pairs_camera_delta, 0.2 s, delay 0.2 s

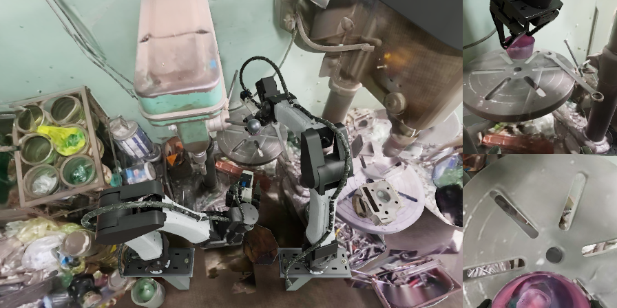R 83 -110 981, -27 14 95, 80 -52 30, 62. L 56 88 826, 28 -68 67, 96 23 -18, 51. Camera 817, -3 -56 -83

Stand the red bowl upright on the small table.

R: position x=-57 y=-10 z=+29 rotation rx=-1.7 ry=-11.2 rz=-13.7 grip=-5 | L: position x=+0 y=+0 z=+0 grip=-1
